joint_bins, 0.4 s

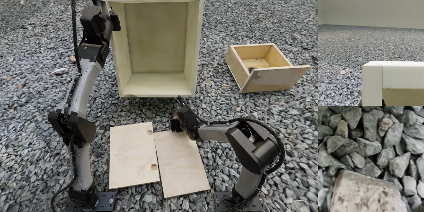R joints 35 106 50 7 15 17, 379 -95 14, 66 15 -73, 21 -98 -1, 92. L joints -13 125 142 -13 -12 1, 616 210 483, 100 0 8, 0 -100 1, 13. Camera -84 7 828, 57 1 -82, 0 -100 -2

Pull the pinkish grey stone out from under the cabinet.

128 128 129 127 130 127 254 128 128 128 128 128 128 0
